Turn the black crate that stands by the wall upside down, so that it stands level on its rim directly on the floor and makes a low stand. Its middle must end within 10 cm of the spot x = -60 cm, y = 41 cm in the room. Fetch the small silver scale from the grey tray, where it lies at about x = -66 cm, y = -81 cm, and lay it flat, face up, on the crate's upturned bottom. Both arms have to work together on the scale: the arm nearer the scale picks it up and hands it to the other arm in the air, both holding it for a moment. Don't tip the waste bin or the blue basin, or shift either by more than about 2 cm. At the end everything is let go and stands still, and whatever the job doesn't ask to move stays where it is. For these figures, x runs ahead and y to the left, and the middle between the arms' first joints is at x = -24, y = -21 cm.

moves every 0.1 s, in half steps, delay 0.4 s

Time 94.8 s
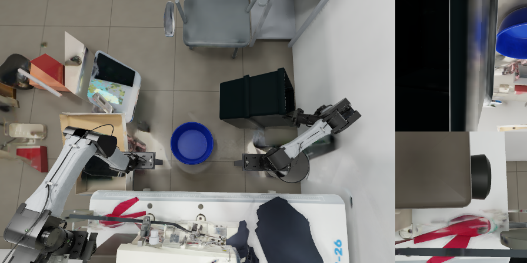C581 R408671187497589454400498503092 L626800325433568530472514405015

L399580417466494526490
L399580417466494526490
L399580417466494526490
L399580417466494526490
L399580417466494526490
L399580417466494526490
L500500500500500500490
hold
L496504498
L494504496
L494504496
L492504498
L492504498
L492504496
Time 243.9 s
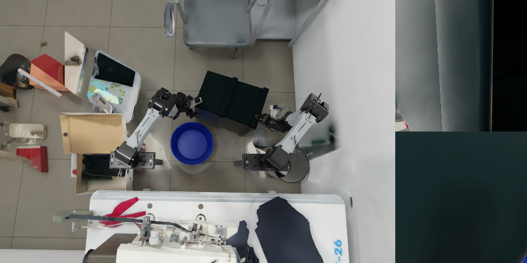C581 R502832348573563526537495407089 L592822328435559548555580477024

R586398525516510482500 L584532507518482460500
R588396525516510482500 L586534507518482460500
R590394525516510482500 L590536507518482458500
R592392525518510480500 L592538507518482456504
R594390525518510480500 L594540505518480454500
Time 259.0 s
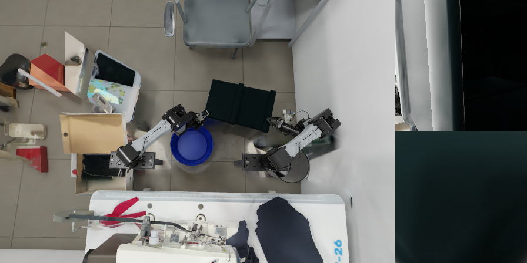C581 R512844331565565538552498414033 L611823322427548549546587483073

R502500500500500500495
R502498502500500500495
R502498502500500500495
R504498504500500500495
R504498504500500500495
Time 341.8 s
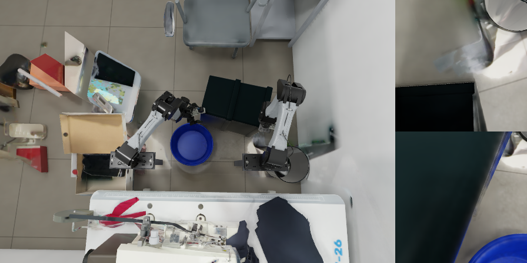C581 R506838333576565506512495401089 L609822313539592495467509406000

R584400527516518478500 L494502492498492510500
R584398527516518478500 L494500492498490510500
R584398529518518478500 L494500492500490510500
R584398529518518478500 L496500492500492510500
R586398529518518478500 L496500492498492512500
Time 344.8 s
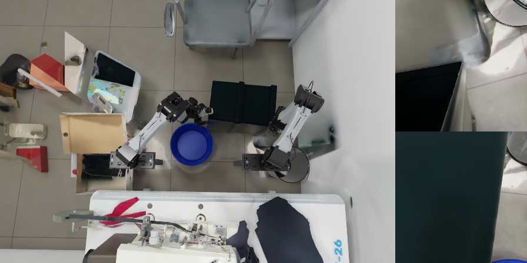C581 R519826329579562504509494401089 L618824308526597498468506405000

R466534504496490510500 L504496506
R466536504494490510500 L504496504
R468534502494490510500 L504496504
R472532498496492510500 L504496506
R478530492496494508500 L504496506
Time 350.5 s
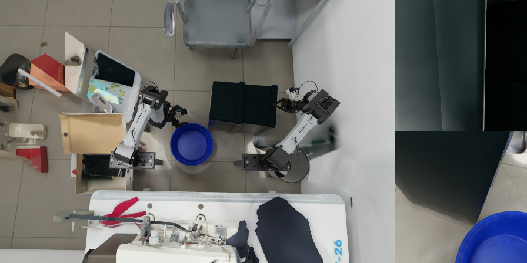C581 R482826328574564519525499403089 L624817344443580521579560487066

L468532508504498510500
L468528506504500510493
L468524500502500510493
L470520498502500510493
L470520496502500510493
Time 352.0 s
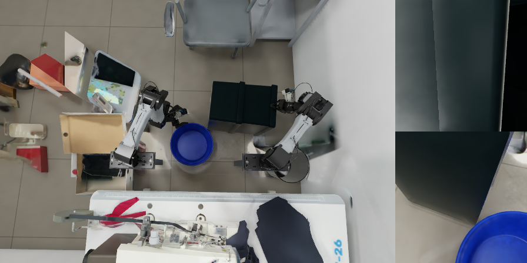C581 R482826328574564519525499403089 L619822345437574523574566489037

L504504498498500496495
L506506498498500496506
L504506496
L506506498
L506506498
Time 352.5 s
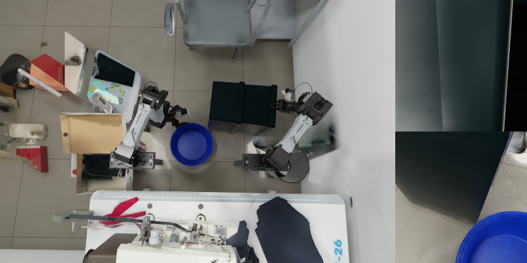C581 R482826328574564519525499403089 L618822345436573524573568489032

L506506498
L506506498
L506506498
L506506498
L506506498
L506506498
L506506498
L506506498
L504504498
L492498496
L482492494500502494500
L470488490498504494500
L462486486494504494500
L458486484490504492500
L458486482488504492500
L458488480486504492500
L460488480484502494500
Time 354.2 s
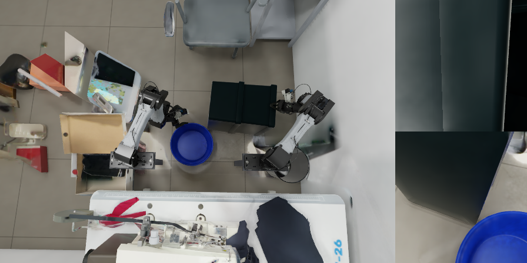C581 R482826328574564519525499403089 L617821346438573528574566490032

L462490480484502494500
L460488480484500494500
L458486484484498494500
L458484486484496492500
L458484482484498494500
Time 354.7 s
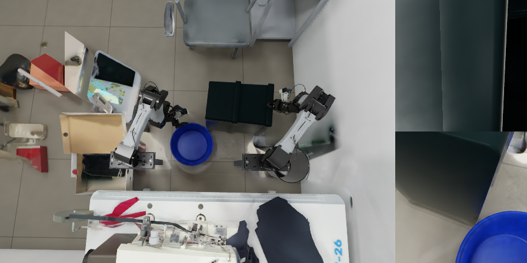C581 R482826329574564519525499403089 L612819346442575531577563489032

L458486478486500494500
L462486474486500496500
L466486474486500496500
L468486474488500498500
L470486472488502498500
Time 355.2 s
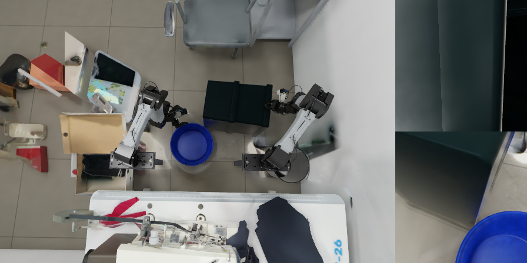C581 R482826329574564519525499403089 L608818345445577532577561485032

L470484470488502498500
L468484470488502498500
L468484470488502498500
L470484470488502498500
L470484470488502498500
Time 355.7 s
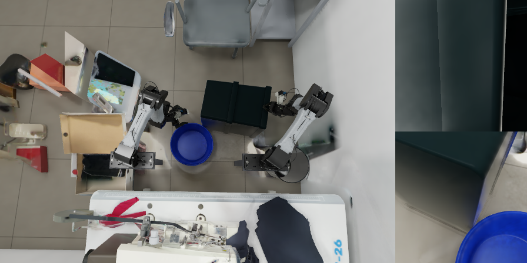C581 R482826329574564519525499403089 L605818342446578533577561482032

L470484470488502498500
L470484470488502498500
L470484470488502498500
L470484472490502498500
L472484472490504498500
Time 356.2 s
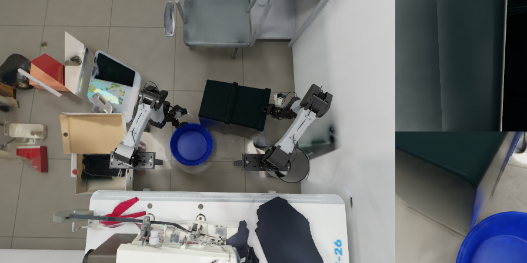C581 R482826329574564519525499403089 L602818339448578535577561478033

L472484474490504500500
L472484472488504500500
L470484472488504500500
L470484470490504500500
L470484470490506500500
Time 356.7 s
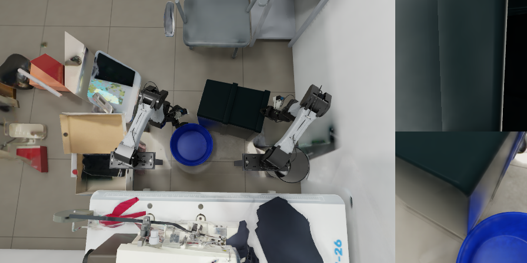C581 R482826329574564519525499403089 L600818336450578537576560475033

L470484470490506502500
L476484484488502502500
L484484502488498502500
L488484510490494500500
L488484514492492500500
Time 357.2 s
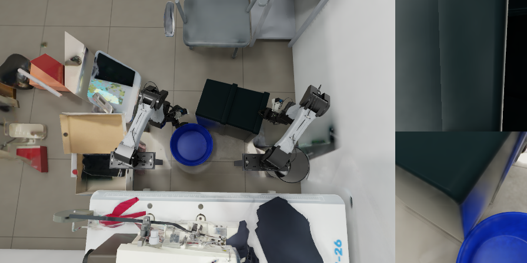C581 R482826329574564519525499403089 L597818333453579540575560472033

L488484520494490498500
L490484522496490498500
L490484520496490498500
L490484520498490498500
L488484520498490498500
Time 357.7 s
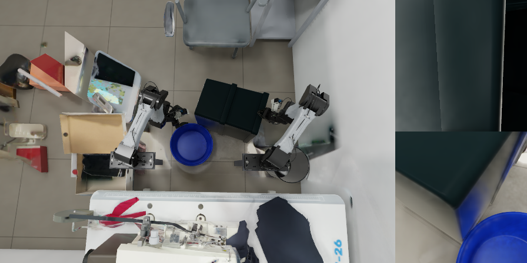C581 R482826329574564519525499403089 L596818333451579537574560470033

L488484520498490498500
L488484522498488498500
L488486522498488498500
L488486522500488498500
L488486520500488498500
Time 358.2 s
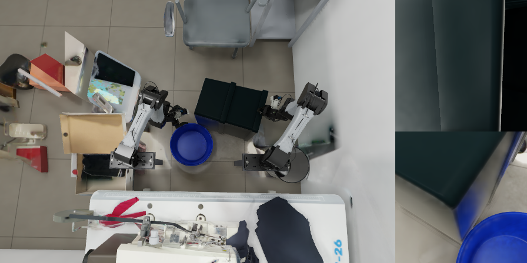C581 R482826329574564519525499403089 L596818336450580535575559472033

L486486520500488500500
L486488520500488500500
L488488514500490498500
L486488508500492500500
L486488504500492500500
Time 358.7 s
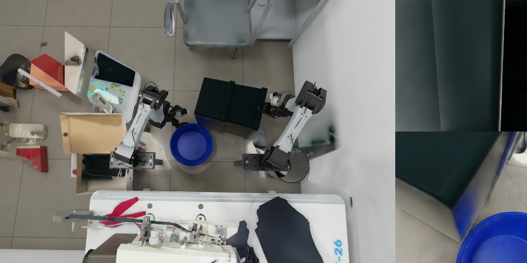C581 R482826328574564519525499403089 L596818340449580532577559475033

L486488502500492500500
L486488502500492500500
L484488502500492500500
L486488502500494500500
L486488502500494500500
L486488500500494500500
L488488500
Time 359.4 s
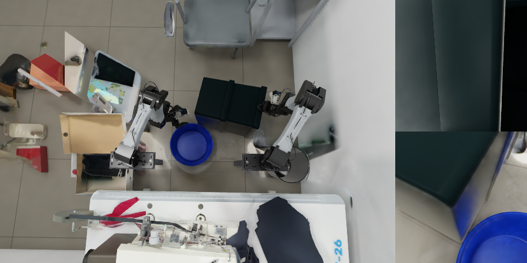C581 R482826328574564519525499403089 L596818342449580531578558476033

L490490500
L492490498
L496492498
L496494496
L498494498
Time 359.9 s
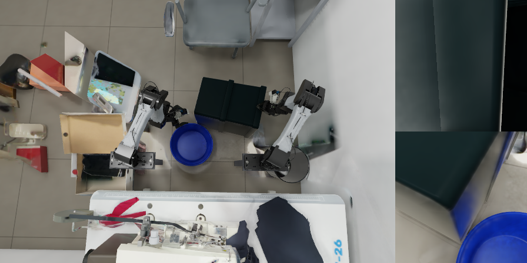C581 R482826328574564519525499403089 L595817343449581530578558477033

L498494498
L498494500
L500494502
L502492506
L502494506
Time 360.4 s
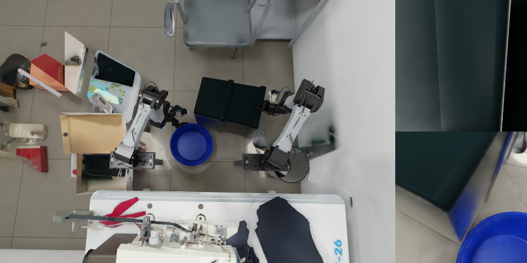C581 R482826328574564519525499403089 L594817342449581529579557477032

L502494506
L502494506
L508500506504500504500
L516504504504500506500
L522510502506500508500
L530518504508502508500
L536522504512504510500
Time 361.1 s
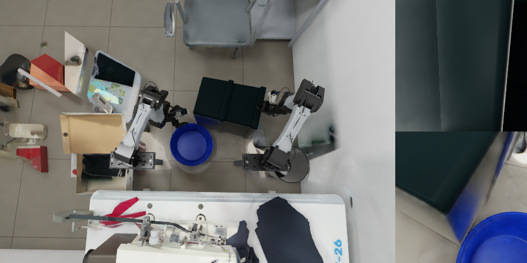C581 R482826328574564519525499403089 L594817341449581528579557477032

L538522504512504512500
L532518506512504512506
L532526500508506510500
L528532490504508510506
L500500500500500500500
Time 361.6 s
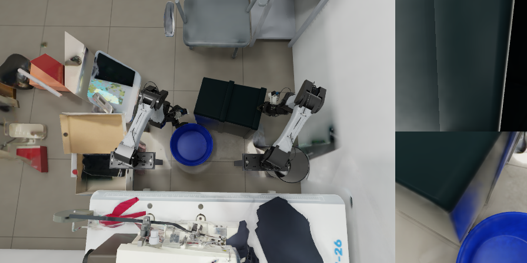C581 R482826328574564519525499403089 L596818340446580525578559479030

L500500500500500500506
L502502498
L506502502
L506502502500506504506
L506502502500506504500
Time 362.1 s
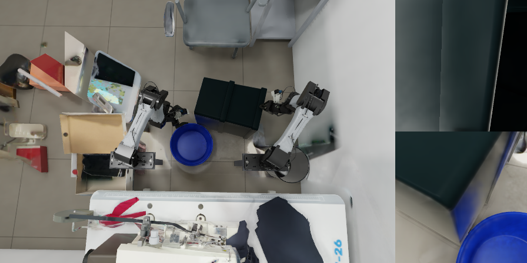C581 R482826328574564519525499403089 L599817343443577529576563484024

L504500504500506504500
L504500504500506504506
L504500504500506504500
L504500504500506504500
L504500504502506504506
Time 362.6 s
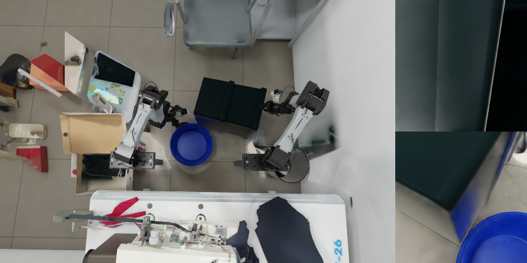C581 R482826328574564519525499403089 L599817342444578527578561485020

L502500504502504504500
hold
hold
hold
L500500502502500502540
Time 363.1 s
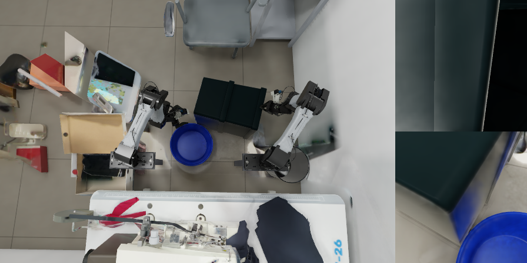C581 R482826328574564519525499403089 L599817342444578527577561483018

L498500502502500502540
L504506498500500498540
L506512492496498494527
L508514490494498492516
L508516488494498492500
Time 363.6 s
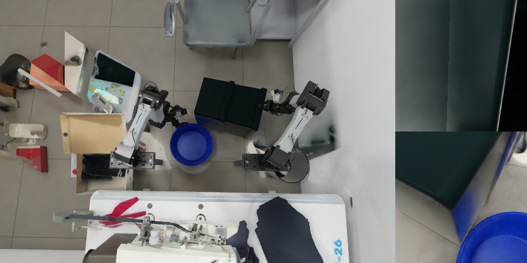C581 R482826328574564519525499403089 L598816343441575530574565484046

L506514490496498494500
L502510492
L500508492
L498506494
L498506494
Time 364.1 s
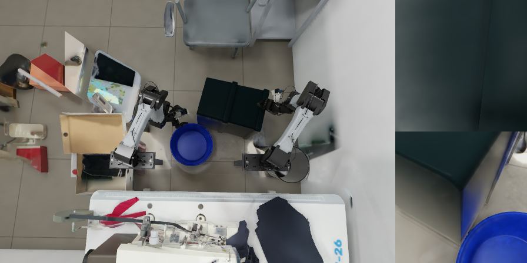C581 R482826328574564519525499403089 L599816344441575530575565484081

L498506494
L498504494
L498504496
hold
hold
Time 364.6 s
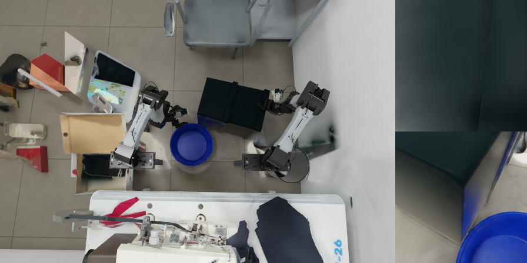C581 R482826328574564519525499403089 L599816344442576530576563485081

L518482494
L536464490
L534466480496502484495
L528470480496502466495
L516472474490500456490
L508476470484502454490
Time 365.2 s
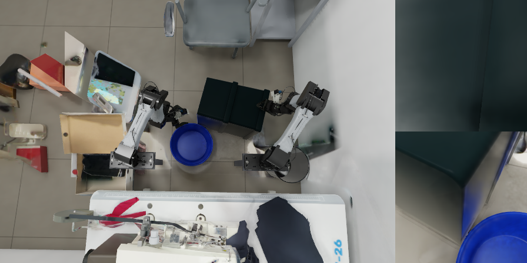C581 R482826328574564519525499403089 L598816341441576527574565483081

L504482466480504454490
L504484464478506452490
L508484464480508450490
L512482464480508450490
L514480464482508450490
